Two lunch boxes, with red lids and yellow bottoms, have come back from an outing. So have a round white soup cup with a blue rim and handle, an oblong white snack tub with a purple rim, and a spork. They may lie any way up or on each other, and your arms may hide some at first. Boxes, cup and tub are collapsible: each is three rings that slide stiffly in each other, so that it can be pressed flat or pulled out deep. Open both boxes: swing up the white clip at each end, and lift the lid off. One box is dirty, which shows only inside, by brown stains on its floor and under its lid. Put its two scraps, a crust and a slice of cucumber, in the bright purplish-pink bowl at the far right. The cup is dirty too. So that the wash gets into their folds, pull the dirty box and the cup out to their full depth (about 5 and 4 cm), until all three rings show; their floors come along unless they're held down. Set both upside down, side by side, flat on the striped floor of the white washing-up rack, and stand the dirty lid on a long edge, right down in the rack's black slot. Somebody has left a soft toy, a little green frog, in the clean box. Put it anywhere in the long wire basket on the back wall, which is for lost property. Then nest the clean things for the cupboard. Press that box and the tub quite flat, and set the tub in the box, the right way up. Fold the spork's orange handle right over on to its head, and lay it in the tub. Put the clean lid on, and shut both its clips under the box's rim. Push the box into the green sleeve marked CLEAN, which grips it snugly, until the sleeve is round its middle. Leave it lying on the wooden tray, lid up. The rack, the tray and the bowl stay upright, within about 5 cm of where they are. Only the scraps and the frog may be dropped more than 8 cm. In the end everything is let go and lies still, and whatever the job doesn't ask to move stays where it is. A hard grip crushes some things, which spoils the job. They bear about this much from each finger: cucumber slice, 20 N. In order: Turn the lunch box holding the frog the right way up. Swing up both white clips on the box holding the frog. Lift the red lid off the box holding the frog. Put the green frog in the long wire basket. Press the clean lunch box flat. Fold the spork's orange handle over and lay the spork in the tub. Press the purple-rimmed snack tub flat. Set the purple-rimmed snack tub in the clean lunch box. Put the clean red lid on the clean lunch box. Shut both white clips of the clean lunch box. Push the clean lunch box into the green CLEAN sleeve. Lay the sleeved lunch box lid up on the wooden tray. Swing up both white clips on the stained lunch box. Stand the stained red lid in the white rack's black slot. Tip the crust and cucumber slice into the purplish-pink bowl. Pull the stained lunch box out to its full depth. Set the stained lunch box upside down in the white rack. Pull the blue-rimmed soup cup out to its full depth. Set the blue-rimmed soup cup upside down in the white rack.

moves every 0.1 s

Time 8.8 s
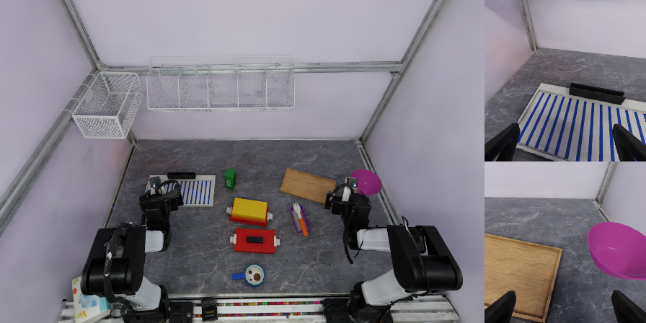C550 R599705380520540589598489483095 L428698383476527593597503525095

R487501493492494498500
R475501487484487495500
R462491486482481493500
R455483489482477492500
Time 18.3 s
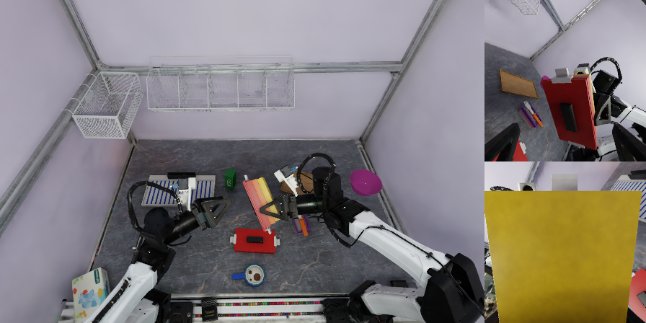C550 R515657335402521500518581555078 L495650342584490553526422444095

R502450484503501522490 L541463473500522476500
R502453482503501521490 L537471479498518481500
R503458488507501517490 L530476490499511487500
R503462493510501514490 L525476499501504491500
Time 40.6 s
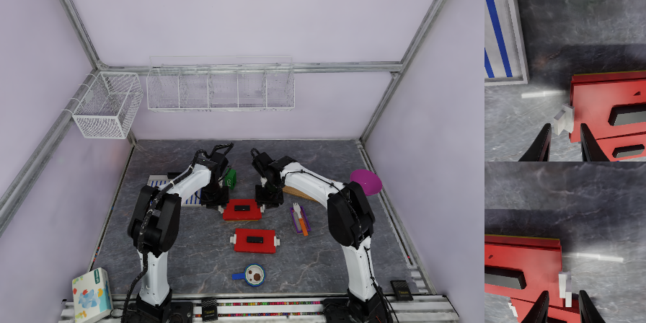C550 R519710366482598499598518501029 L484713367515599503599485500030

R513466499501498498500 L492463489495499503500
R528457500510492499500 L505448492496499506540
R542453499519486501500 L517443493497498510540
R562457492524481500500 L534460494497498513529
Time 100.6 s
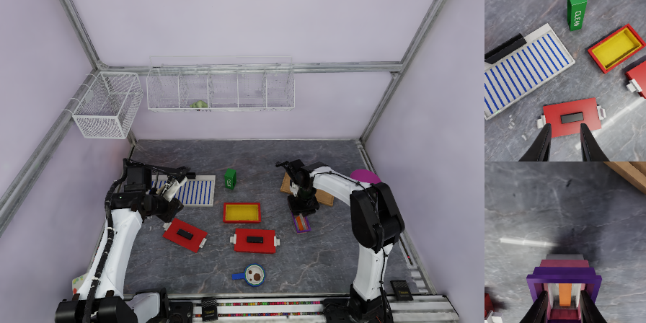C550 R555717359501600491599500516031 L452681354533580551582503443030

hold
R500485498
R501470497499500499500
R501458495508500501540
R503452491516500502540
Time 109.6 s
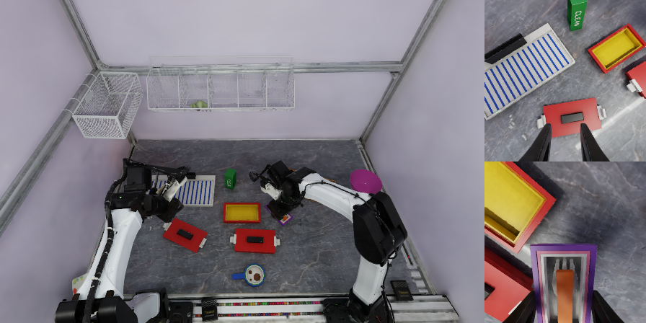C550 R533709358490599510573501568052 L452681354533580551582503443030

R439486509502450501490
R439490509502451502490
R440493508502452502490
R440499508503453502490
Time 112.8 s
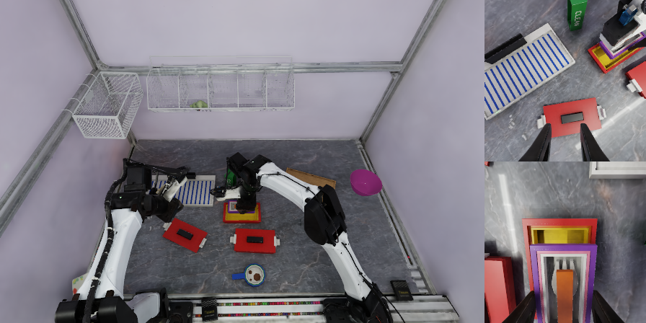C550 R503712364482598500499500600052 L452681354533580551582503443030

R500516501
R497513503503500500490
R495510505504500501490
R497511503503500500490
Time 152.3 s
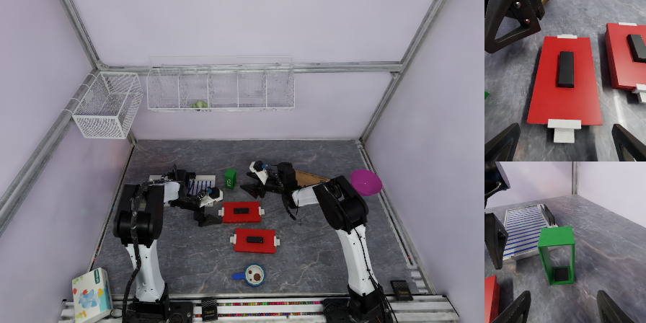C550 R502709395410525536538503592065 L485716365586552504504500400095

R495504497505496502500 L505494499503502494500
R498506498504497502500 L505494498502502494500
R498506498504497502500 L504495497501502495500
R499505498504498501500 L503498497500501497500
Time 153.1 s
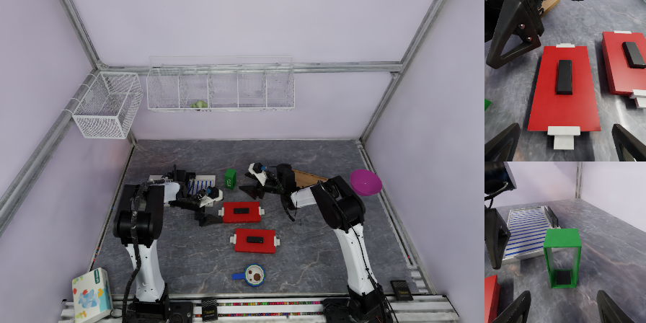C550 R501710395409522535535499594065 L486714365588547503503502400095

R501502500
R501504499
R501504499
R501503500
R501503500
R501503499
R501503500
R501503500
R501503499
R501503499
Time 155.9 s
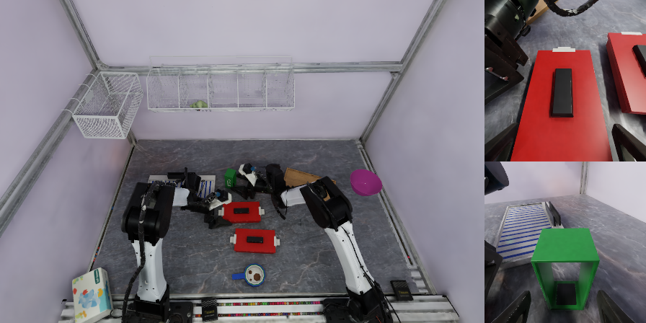C550 R492715397408524531532500595065 L495719365589545503502502400095

R495491504 L500504504
R495490505 L500503503
R495491504 L500503503
R496492503 L500503503
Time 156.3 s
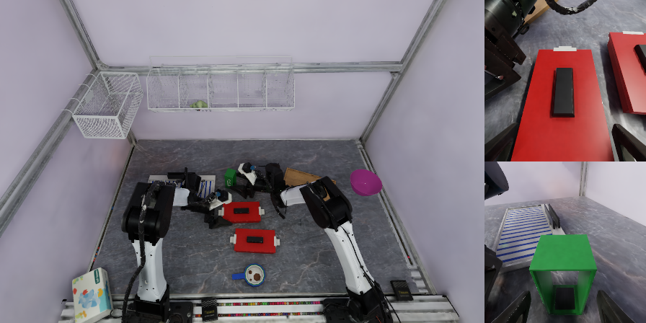C550 R491714398408523532533500594065 L495719365589545504503502400095

R497495502 L500503502
R499497501 L500503501
R499497502
hold
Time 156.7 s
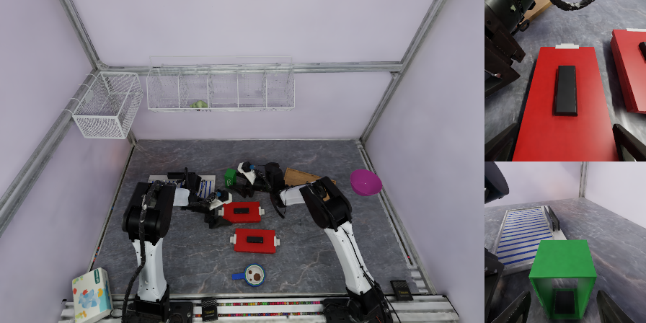C550 R491713398408522532533500594065 L495720365588546504504503400095

hold
hold
hold
hold
R500500499500500500460 L500499500499501500460
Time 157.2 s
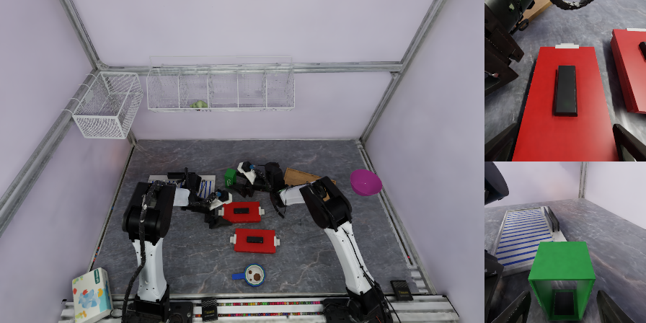C550 R491713398408522532533499594056 L495720365588546504504502400089

R500500499500500500460 L500499500499501500460
R500500499500500500460 L500499500500501500460
R500500499500500500461 L500499501500500500460
R500500500500500500461 L500499501500500500460
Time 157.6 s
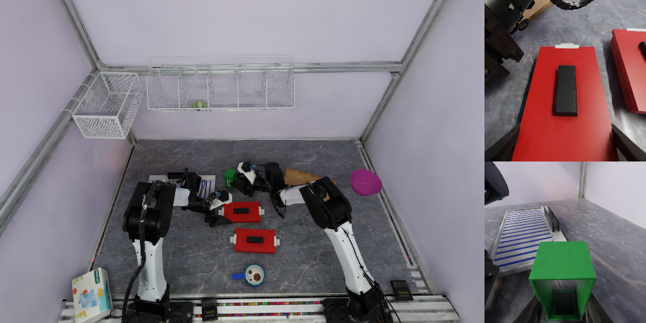C550 R491713398408522532533499594040 L495720365588546504503502400083

R500500500500500500461
R501500500
hold
hold
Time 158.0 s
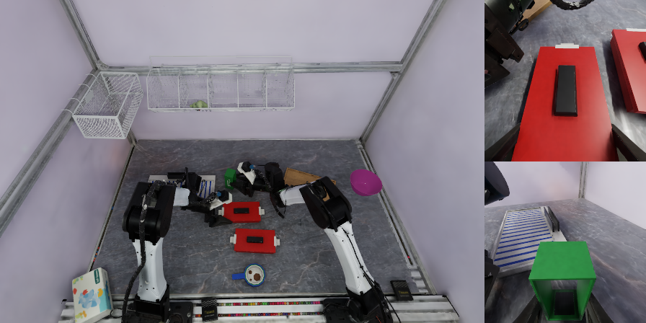C550 R491713398408522532533499594040 L495720365588547504503502400083

hold
R501484498501500499490 L499483496499501500490
R501467497502499499490 L498467491497501501490
R505458489516494498490 L485461476494500500490
R508450481530490498490 L473456463494498498490
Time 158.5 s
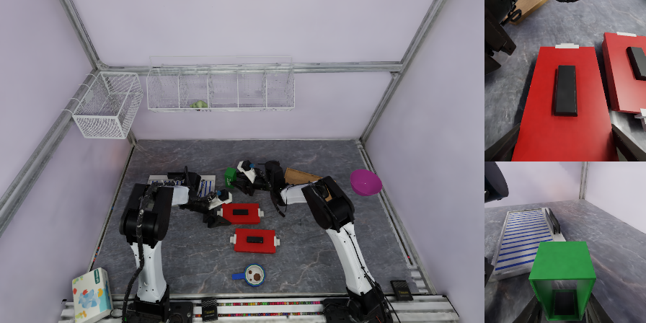C550 R491709397408522532532495595040 L493716361587550501503496400083

R512455473541485497490 L462458454493496495490
R515463469547482496490 L454465450491495494490
R516468467549481495490 L455467457488494492490
R518468467551481496490 L459465462487494491490
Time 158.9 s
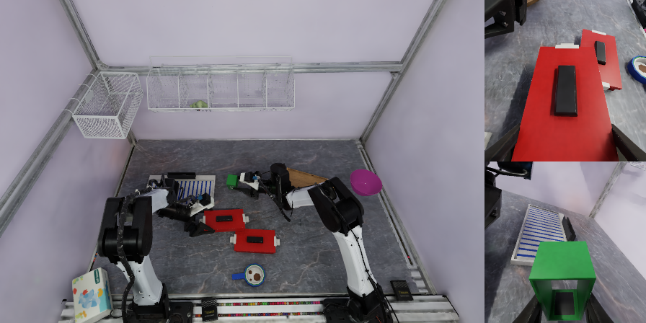C550 R494705388405518524515459590040 L477710350586551502512485402083

R519466468551481497490 L462461480485493489490
R520466468552481497490 L464456495485491489490
R518469470547482497490 L471456522488491489490
R517472473542484497490 L478464534488490490490
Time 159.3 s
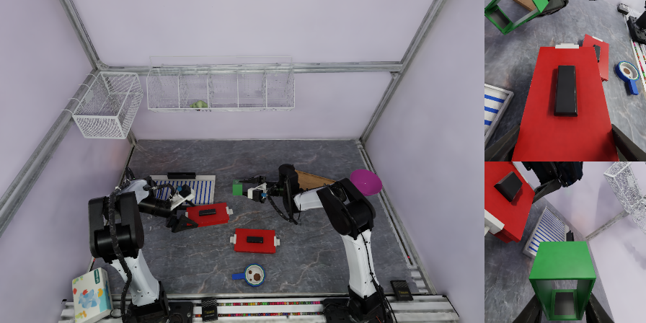C550 R500700380402514515499423564040 L463701354587549505520474405083

R515475476536486498490 L488471539488492490490
R514480477530487497490 L494473540488492490490
R511487483520491498490 L499476525490493490490
R509492488511494498490 L503479509491493490490
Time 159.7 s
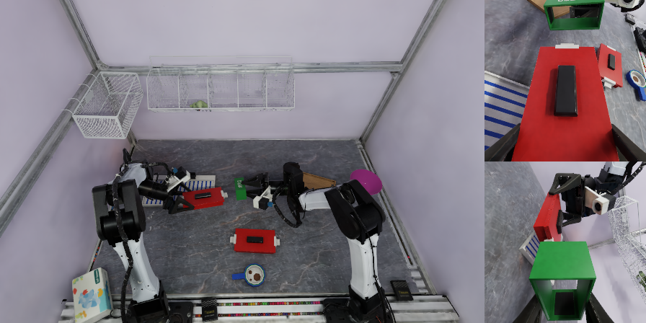C550 R502695377401512509492408539040 L459698367587549505523469408083

R507496492504496499490 L506481497493494490490
R507497493501497499490 L506481496494495491490
R507495494 L506482498496495491490
R507495495 L506482498497496491490
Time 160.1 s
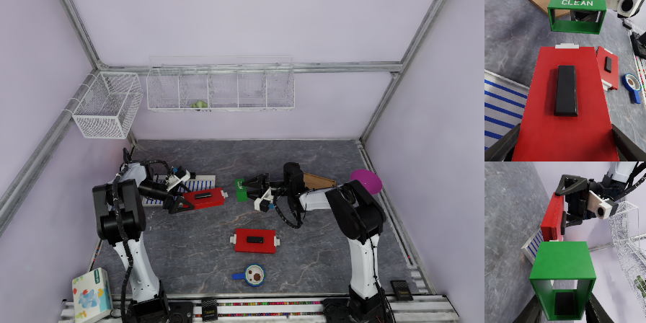C550 R502695376401513507491407536040 L460697366588548504524464410083

R506495496 L505483499498496492490
R503495497 L503486500500497494490
R501499497 L502489501501498496490
R500501498 L500492501502499498490
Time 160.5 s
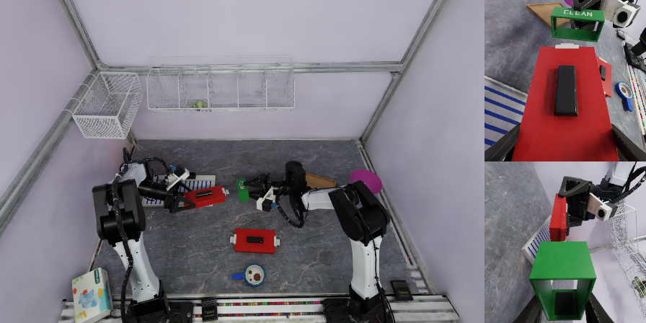C550 R504693375401512506490407536040 L461695366590543505524460411083

L500494501
L499496501
hold
hold
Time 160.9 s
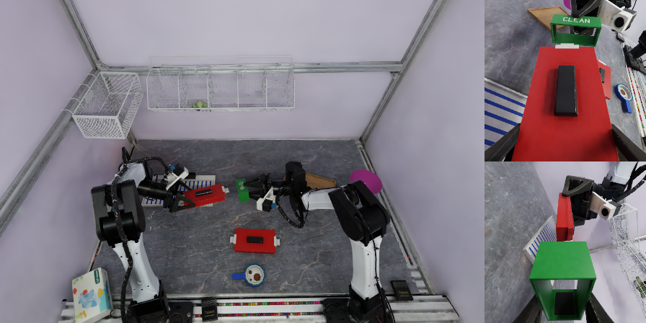C550 R504694375401513506490407537040 L461693366590542506524461411083

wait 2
L506502501501500500490
L510502502
L514502503501499500490
L515501503
L516501502
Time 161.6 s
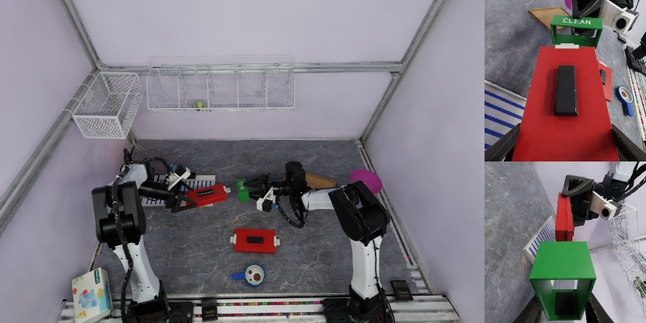C550 R504694375401513506490407537040 L463693366590543508526461411083

L514501502
L513502502
L513502502500499499490
L512502502
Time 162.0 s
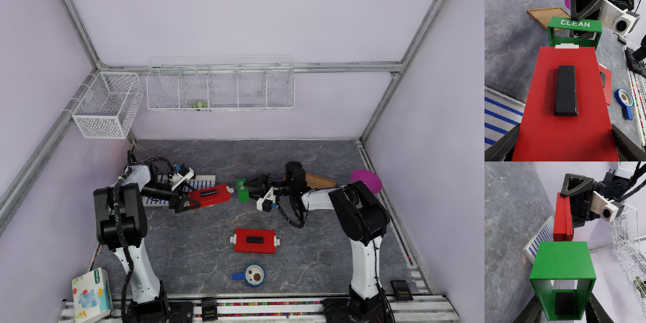C550 R504694375401513506490407537040 L466693366590543508526461412083

L509502503
L506501503
L505501503
L505501502
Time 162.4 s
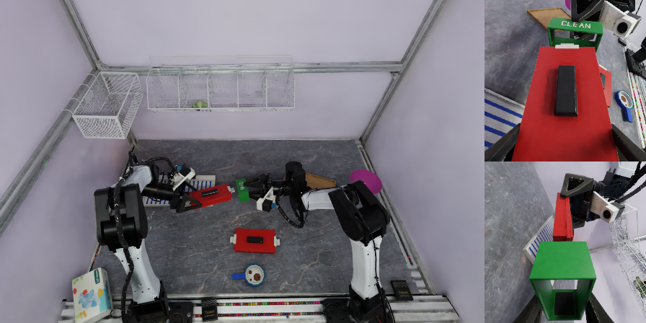C550 R504694375401513506490407537040 L467693366590543508527460412083

L505501502
L504501502
L503500502
hold
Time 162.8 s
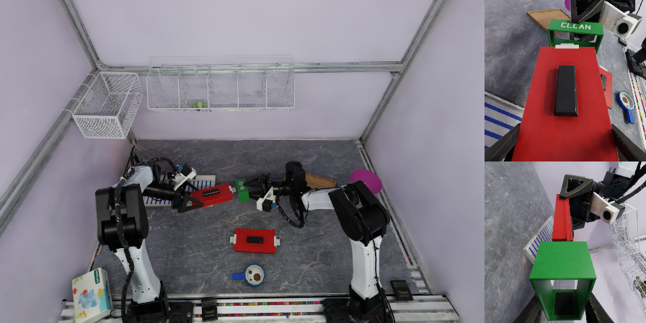C550 R504694375401513506490407537040 L468693367590542508526461412083

hold
hold
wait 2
L505500502501500500490
L508500504502500500490
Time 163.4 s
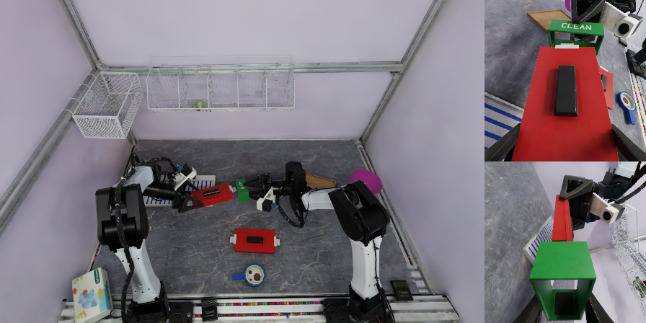C550 R504694375401513506490407536040 L469694367590542509526461412083

L508499504
L508498504
L507498504
L506499503
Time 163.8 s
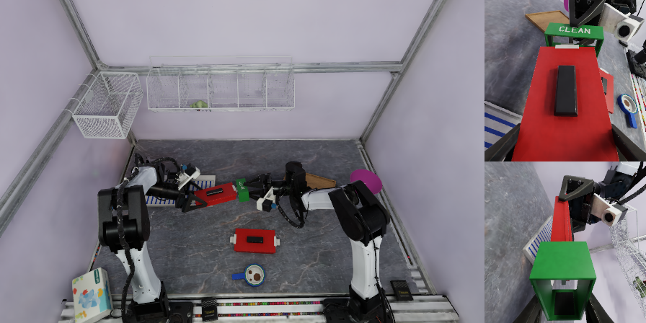C550 R504694375401513506490407536040 L472693367590542508526462411083

L507499503
L507499503
L507499503
L505499503
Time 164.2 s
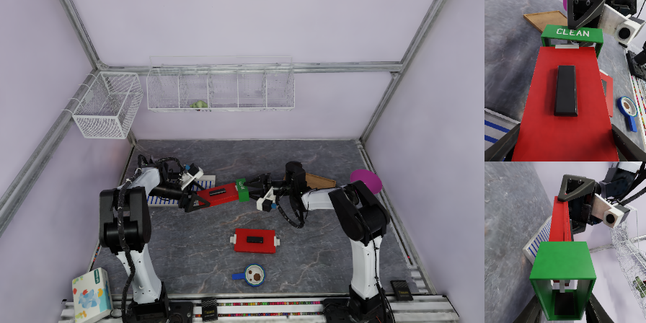C550 R504694375401513506490407536040 L474693367590542508526462411083

L502499503
L500499504
L499499503
L499499503
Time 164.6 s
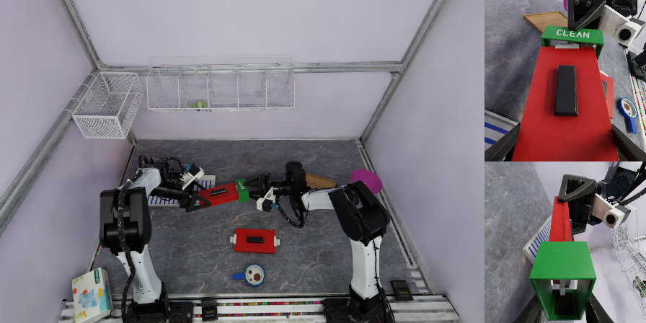C550 R504694375401513506490407536040 L474693367590542509526462412083

L499499503
L499499502
L499499502
hold
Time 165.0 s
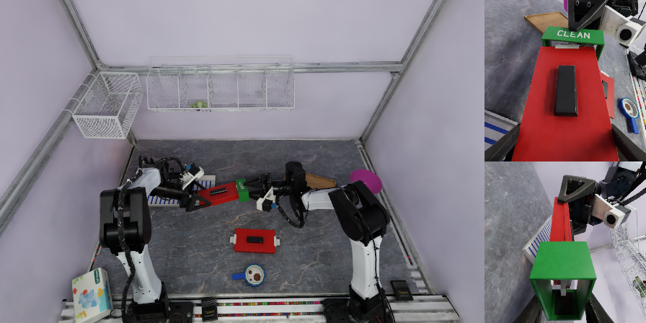C550 R504694375401513506490407536040 L474693367590542509526462411083

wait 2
L500497498
L501494495499500500490
L501492493
L501492490
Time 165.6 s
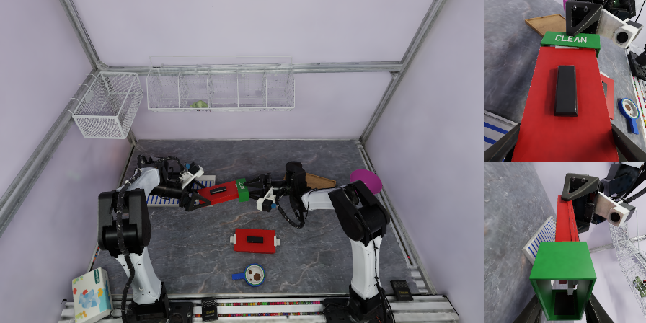C550 R504693375401512506491407536040 L474691367590542510526464410083

L501494489
L501494488
L501495491
R500503501 L501496493498501500490
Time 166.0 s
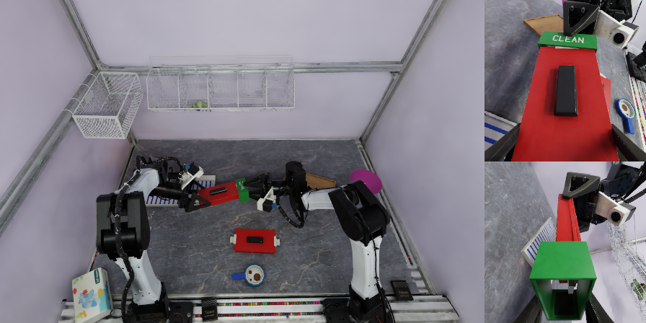C550 R504693374401511504491407535040 L475690366590542510527464411083

R500503502 L504497496
R500503501 L506498497499501499490
R500503502 L508498498499502498490
R500503501 L511499499499503498490
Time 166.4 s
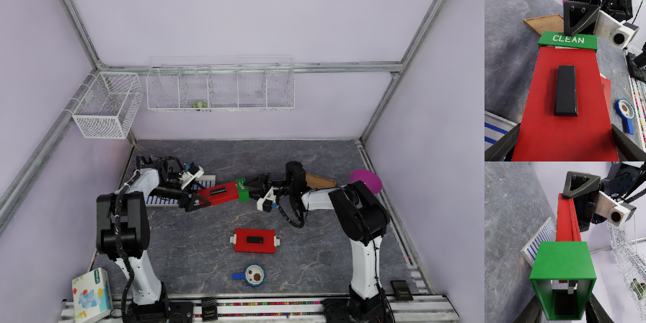C550 R504693374401511505491407535040 L475690366590542510527463411083

R500503501 L511500500500505497490
R500502501 L512501502500506496490
R501502502 L512501504500508495490
R500502501 L512502505500508494490
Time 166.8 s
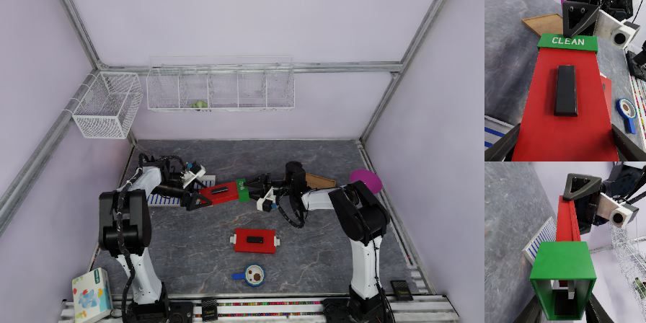C550 R504694375401512505490407536040 L476690367590542508525464410083

R500500501 L511502505501508493490
L511502505501508493490
R500498499 L513503505502508493490
R499498498 L513504505502507494490
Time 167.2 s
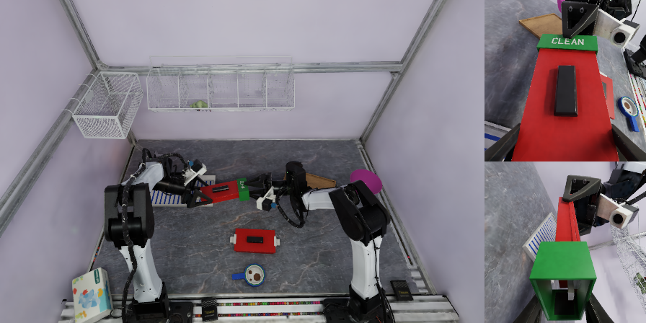C550 R504694376401513508490408537040 L476692370591541504520464409083

R499497498 L513504503502506494490
R499498497 L513505501501505495490
R498498497 L514507501500505496490
R498498496 L515507501500505497490
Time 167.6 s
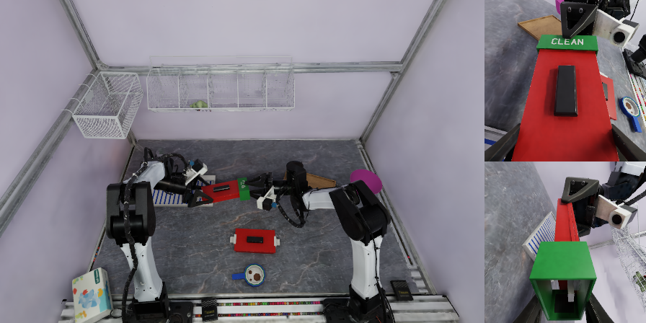C550 R505694376401513508491408537040 L477692371592539503518465408083

R498498496 L516507500500505497490
R497498496 L517506499500504497490
R497498496 L516506499499504497490
R497498496 L515506499499504497490
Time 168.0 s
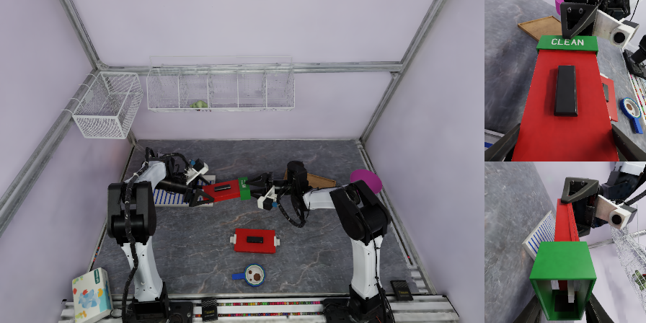C550 R506694377401513509491408537040 L478692371592539503518465408083

R496498495 L514506498499504498490
R496498495 L514506498499504498490
R496498495 L514506498499504498490
R495498495 L514506497499504497490
R495498494 L514506497499504498490
R495498494 L514506497499504498490
R495498494 L510505496499503498490
R495498494 L506505494498501499490
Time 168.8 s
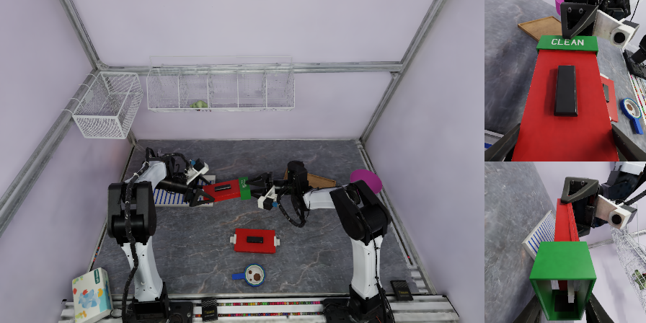C550 R506694377401513509491408537040 L478692371592539503518465408083

R495498494 L503503493498500500490
R495498494 L500502491498499501490
R495497495 L496500491498498502490
R495497496 L494499491497497503490
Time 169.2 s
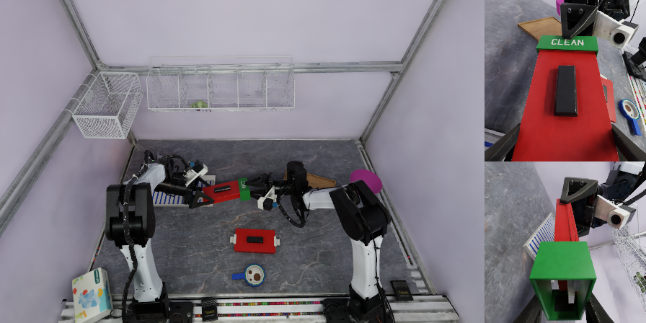C550 R505694376401513507490408538040 L478692369592538505520464409083

R497498498 L492498492497496503490
L490498492497496504490
L492498491497496503490
R502500503 L493498490497496503490
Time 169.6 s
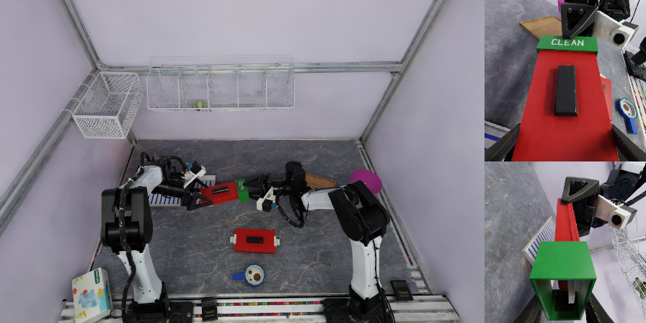C550 R503693374401512505490407537040 L476691367591540507523464409083

R503501504 L496498489497497502490
R504502506 L497497488497498502490
R505502508500504499490 L498498491497499501490
R504502508500504499490 L498499493
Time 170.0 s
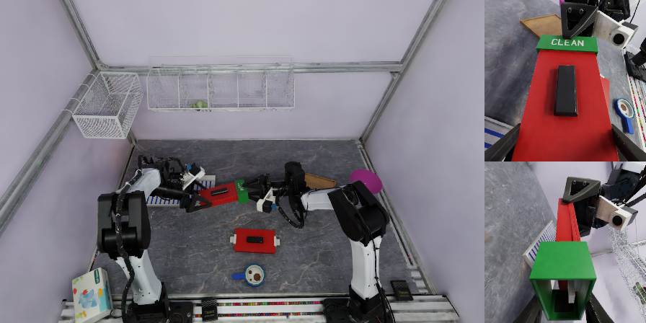C550 R503693373401511502490407536040 L476690365591541509525464410083

R503502507500504499490 L501500496
R503503507500504499490 L504500498498500499490
R503503506500504499490 L506501499498501499490
R503502505499503499490 L507501499498502498490
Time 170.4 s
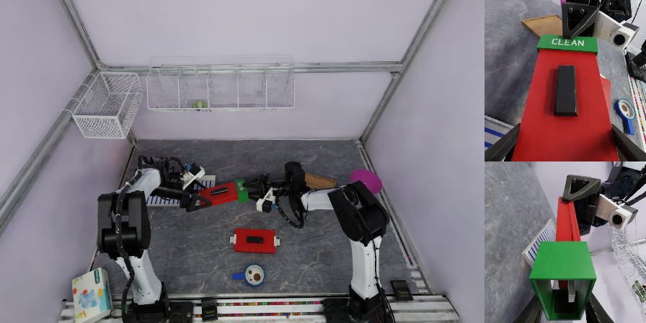C550 R503693373401512504490407535040 L476690366591541509526464410083

R503502504 L508502500498504497490
R502502503 L509503501498505497490
R502502503 L510504503499507496490
R501502501 L510505503499508495490
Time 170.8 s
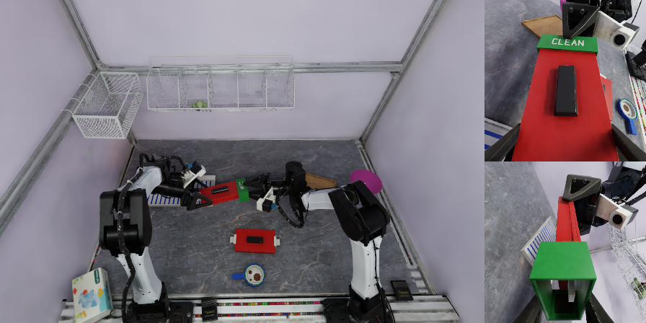C550 R504693375401512506491407535040 L476690368591541508524464410083

L510505503499508494490
R499501498 L510506503500508494490
R499500496 L512506502500508495490
R499499495499497501490 L513506502501507495490
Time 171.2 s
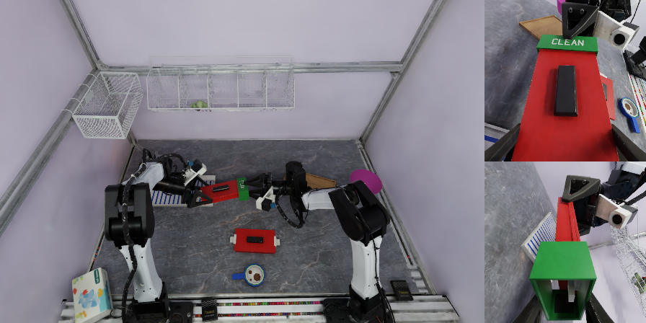C550 R504694376401513509491407536040 L477692370592540504520464409083

R498498494499497501490 L513506501500507496490
R497498493500496501490 L514506500500506497490
R497498494500497501490 L516506499499505497490
R498498494500497501490 L517507498498505498490
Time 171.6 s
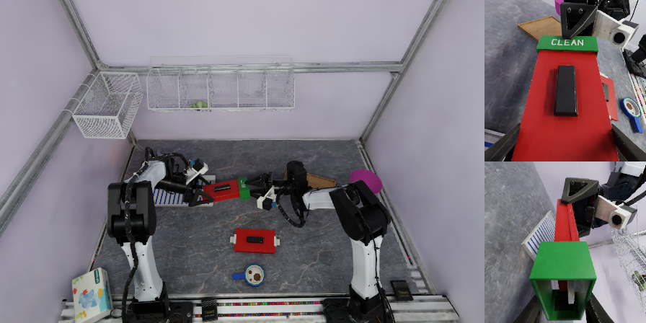C550 R505694377401513509491407537040 L478692371592539503518465408083

R497498495 L516507498498504498490
R497498495 L515507498498504498490
R496498495 L514507498499504498490
R496498494 L513507497499504498490
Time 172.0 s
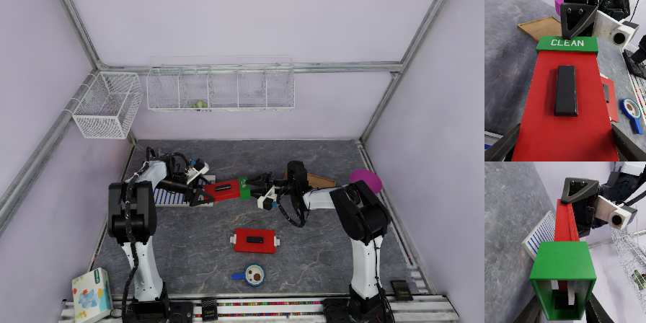C550 R506694377401513509491408537040 L478692371592539503518465408083

R496498494 L513507497499504498490
R496498494 L513507497499504498490
R495498494 L513507497499504498490
R495498494 L513507497499504498490
R495498494 L509506495498503499490
R495498494 L506505494498501499490
R495498494 L503504492497500500490
R495498494 L499502491497498501490
R495497495502497501490 L496500491498498502490
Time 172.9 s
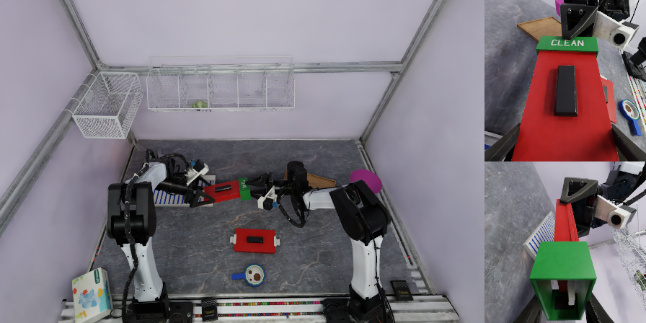C550 R505694376401513508491408538040 L478692370592538504519463409083

R496497496 L493499491498497503490
R498498498 L491498492498496503490
L490498492497496504490
R501499502 L492497491497496503490
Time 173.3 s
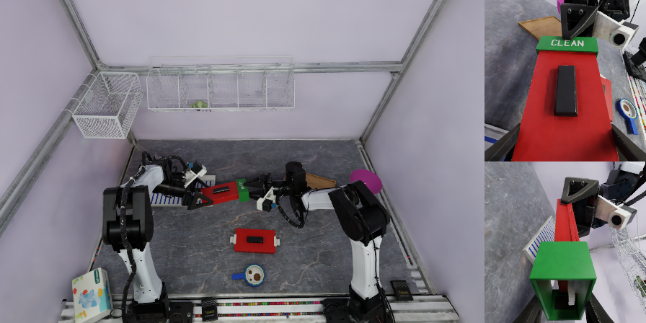C550 R504693374401512505491408537040 L477691368592540506522464409083

R502500503 L492497491497496503490
R503501505 L494497489497497503490
R504501506 L496497488498498502490
R504502507500504499490 L497498490498498502490
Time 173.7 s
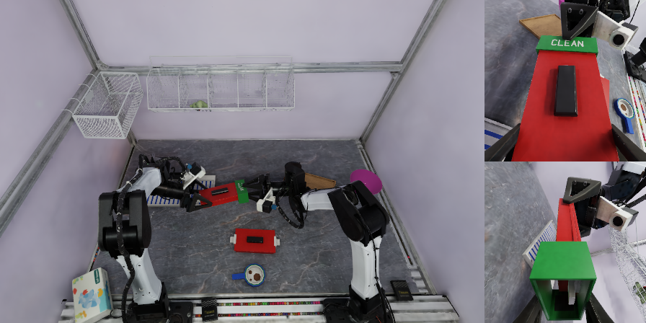C550 R503693373401511502490407536040 L476690365591541508525464410083

R503502507499504499490 L497499493
R503502508499504499490 L500500497498500500490
R503502508499504499490 L503500499
R503502508499504499490 L506501500498501499490
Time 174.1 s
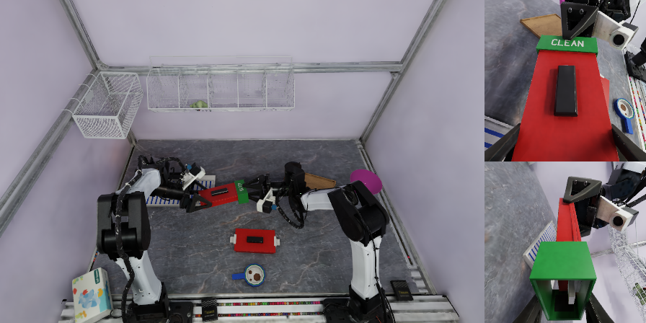C550 R503693373401511502490407535040 L476690365590542509526464410083

R503502507499504499490 L507501501498502498490
R503502505499503499490 L507502502498504497490
R503502504 L508503502499505496490
R502502504 L509504504499507496490
